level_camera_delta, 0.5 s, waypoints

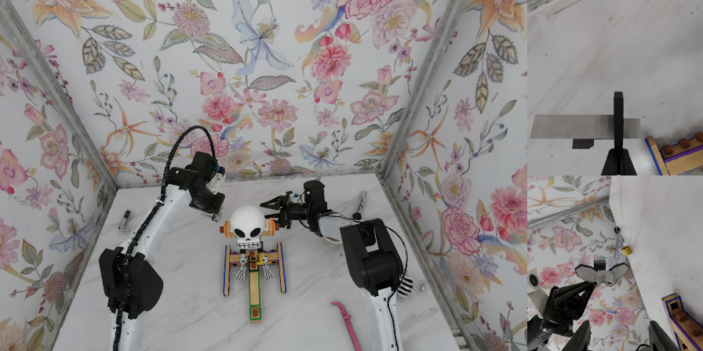R -15 755 561, -97 19 16, 13 93 -35, 46. L -177 708 546, 11 92 37, 94 3 -35, 6. Camera 866, -2 72 70, 100 2 0

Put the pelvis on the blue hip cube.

R499499500501499500501 L559515515502491474494
